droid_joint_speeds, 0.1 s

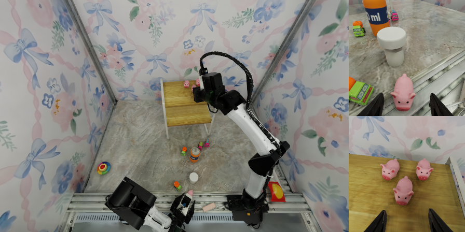R joints 36 107 126 -49 20 9, 447 -51 381, 85 21 -48, 25 -97 3, 54. L joints -119 103 36 -8 -70 -77, 10 3 38, 77 -52 -35, -55 -83 3, 58. Camera -126 75 878, 63 0 -78, 0 -100 0

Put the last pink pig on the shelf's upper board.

[-0.08, -0.52, -0.49, 0.09, -0.34, -0.17, 0.41, 0.09, 0.05, -0.13, 0.45, 0.05, 0.33, 0.37]
